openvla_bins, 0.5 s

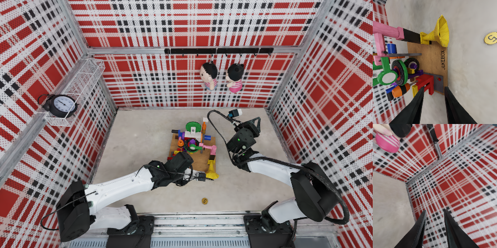R 319 -15 758, 68 -60 42, 37 -22 -90, 35. L 1 216 774, 37 15 92, -15 98 -10, 40. Camera 880, 0 -64 -77

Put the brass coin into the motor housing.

120 109 144 117 155 142 97 163 156 104 140 95 143 109
